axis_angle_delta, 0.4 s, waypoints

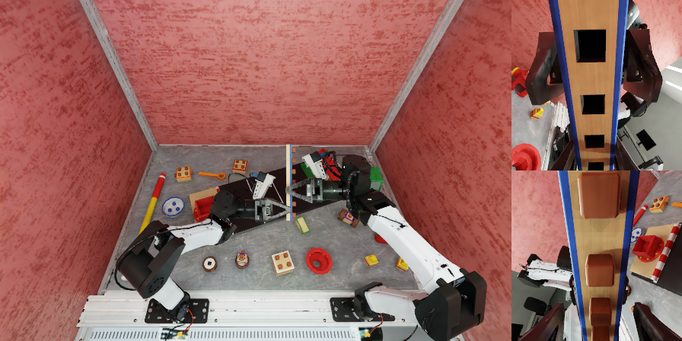R 264 -54 318, 12 98 -18, 54 -22 -81, 65. L 219 -45 284, -11 -98 18, -54 22 81, 31. Camera -119 58 886, 63 -1 -78, -1 -100 1

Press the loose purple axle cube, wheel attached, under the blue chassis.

right position: 0.0 0.0 0.0; gripper: 0.1
left position: 0.0 0.0 0.0; gripper: 0.0
